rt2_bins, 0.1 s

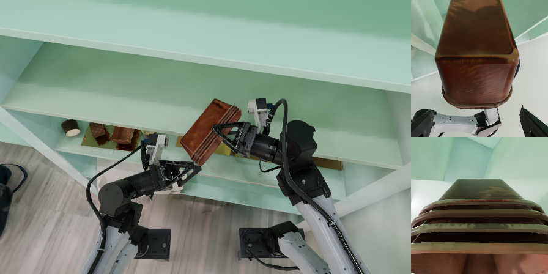R 226 -24 377, 40 91 -6, 28 -18 -94, 72. L 145 42 340, 23 -94 26, -31 18 93, 91. Camera -84 20 917, 48 -2 -88, 0 -100 2

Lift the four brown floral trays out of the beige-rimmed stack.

0 124 132 126 128 128 128 61 128 128 128 128 128 128 0
